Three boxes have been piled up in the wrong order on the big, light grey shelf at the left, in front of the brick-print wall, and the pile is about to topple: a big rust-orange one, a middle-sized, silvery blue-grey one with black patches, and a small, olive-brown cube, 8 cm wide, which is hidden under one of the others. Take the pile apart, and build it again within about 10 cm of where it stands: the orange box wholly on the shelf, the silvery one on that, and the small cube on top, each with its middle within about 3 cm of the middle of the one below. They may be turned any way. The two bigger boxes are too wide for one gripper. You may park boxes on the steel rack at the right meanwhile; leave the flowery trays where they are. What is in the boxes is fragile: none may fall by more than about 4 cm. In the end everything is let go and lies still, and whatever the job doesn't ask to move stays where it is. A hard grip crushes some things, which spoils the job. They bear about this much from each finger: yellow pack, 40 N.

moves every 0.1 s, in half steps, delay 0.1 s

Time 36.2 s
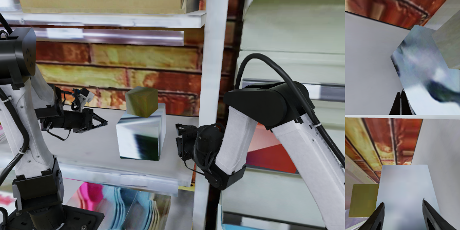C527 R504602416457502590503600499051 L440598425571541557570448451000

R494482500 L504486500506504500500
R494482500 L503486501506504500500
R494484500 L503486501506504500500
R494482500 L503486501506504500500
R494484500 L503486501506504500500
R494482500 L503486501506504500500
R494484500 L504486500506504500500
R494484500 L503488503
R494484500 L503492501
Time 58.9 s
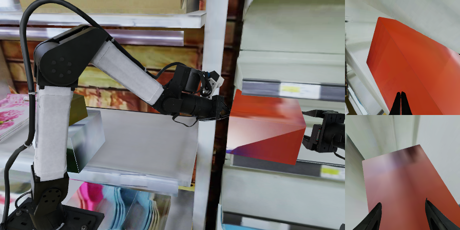C527 R588578387469522592492596475059 L545578403589533531544450425000

R375500451500466511500 L456466406488522490500
R390500458501468508500 L468468414488522490500
R390498464503470507500 L466466421487524488500
R385498468503472507500 L458468422485526489500
R392502470500472506500 L461472425485528489500
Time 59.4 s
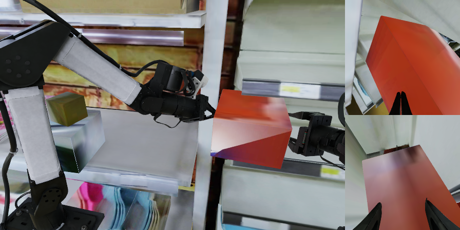C527 R574578383465522591491596473059 L530577398587537533549448430000

R393498476502476506500 L460470428487530488500
R390494482504478505500 L456472429487532488500
R399496482504480505500 L465474430489534487500
R402488490507480506500 L469472435491536486500
R397482498507480506500 L466476438491538488500
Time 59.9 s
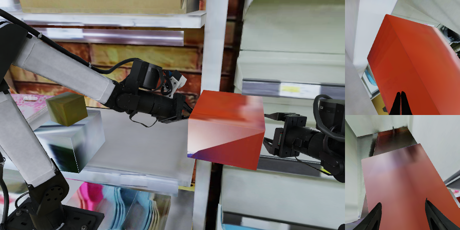C527 R561577382462522590492596473059 L516576397585540534552446434000

R395482499505478507500 L466480438490538491500
R392480502505480507500 L467484440490538491500
R387470506508480505500 L465478447493538488500
R390464508511478507500 L470474449495538487500
R388464508511478507500 L475466456496538484500
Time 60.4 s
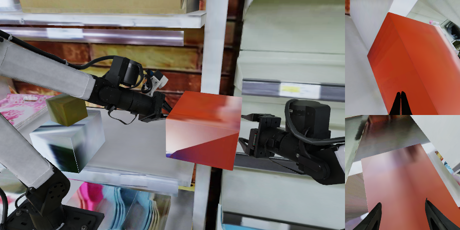C527 R545579384460522589491596472059 L501577398583546532555445437000

R384466510509476507500 L475458462498538484500
R386464509509476507500 L481452467500536483500
R383464512512476508500 L483452477500534483500
R380462515512476510500 L482454487500532483500
R381462513510476509500 L488456490497532482500
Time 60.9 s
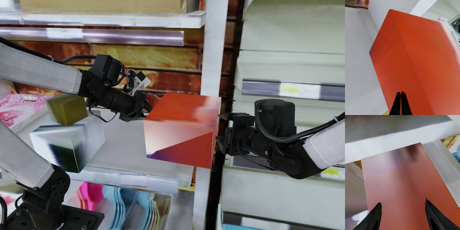C527 R529581389458522588493596472059 L485579402579553532561445443000

R380466515510474509500 L492464497496528482500
R377468521510472509500 L493470505493524481500
R382470521510470509500 L498472505493524481500
R388472525510468509500 L502478512489520483500
R393472534512468508500 L508482522488514485500
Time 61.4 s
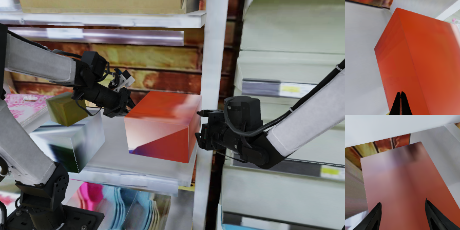C527 R517582396457523587494596472059 L473581409573560534568446450000

R399472532511466507500 L515484522490512485500
R406478540511468507500 L523490528488510485500
R413480548512470504500 L530496534484508487500
R420482543512472504500 L538498528484510485500
R426488543512478504500 L552504525486510486500
